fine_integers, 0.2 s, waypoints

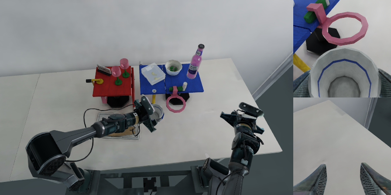R 198 -419 251, 72 -43 -55, -51 -86 2, 46. L 260 -52 189, 46 -70 -54, -88 -45 -16, 79. Camera -123 11 916, 54 -3 -84, -4 -100 1
19789,-41907,25117,24643,-6594,13242,4572,26026,-5164,18878,20519,-13733,12436,7907

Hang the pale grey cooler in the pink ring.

19757,-41914,25132,24648,-6658,13220,4600,29442,-10198,28755,22485,-10994,13423,6702
